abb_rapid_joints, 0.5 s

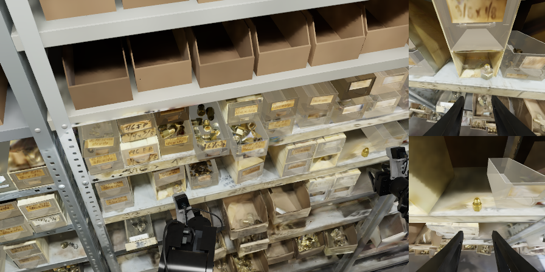R joints -40 108 40 41 -36 -17, 400 -450 16, 93 0 -37, -1 -100 -1, 50. L joints -21 110 27 66 -26 -9, 412 176 10, 96 10 -27, 11 -99 0, 49. Camera -183 255 979, 65 -17 -74, -25 -97 0
T_ROB_R: MoveAbsJ [-40.0,108.2,40.1,41.1,-36.4,-17.3], vmax, fine, tool0;
T_ROB_R: g_MoveTo 50.2;
T_ROB_L: MoveAbsJ [-21.2,110.0,26.6,65.7,-26.2,-9.1], vmax, fine, tool0;
T_ROB_L: g_MoveTo 48.5;

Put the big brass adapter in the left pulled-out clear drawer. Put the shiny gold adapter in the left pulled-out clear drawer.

T_ROB_R: MoveAbsJ [-39.7,108.9,41.2,42.5,-36.9,-16.7], vmax, fine, tool0;
T_ROB_R: g_MoveTo 49.6;
T_ROB_L: MoveAbsJ [-20.6,110.0,27.8,68.0,-25.7,-7.8], vmax, fine, tool0;
T_ROB_L: g_MoveTo 47.7;
